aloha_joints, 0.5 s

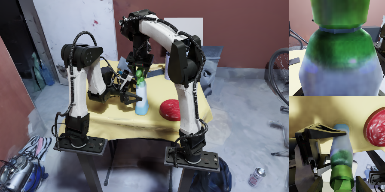R joints 45 108 114 -94 0 49, 246 15 209, 2 2 -100, -7 -100 -2, 45. L joints -12 110 23 78 80 10, 244 11 104, -3 -100 -3, -100 4 -1, 70. Camera -476 -117 721, 75 12 -66, 16 -99 0
[-0.202, 1.925, 0.397, 1.357, 1.401, 0.178, 0.75, 0.787, 1.882, 1.983, -1.637, 0.001, 0.850, 0.48]

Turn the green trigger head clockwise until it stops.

[-0.202, 1.924, 0.392, 1.310, 1.382, 0.198, 0.32, 0.789, 1.876, 1.976, -1.647, 0.007, 0.859, 0.00]
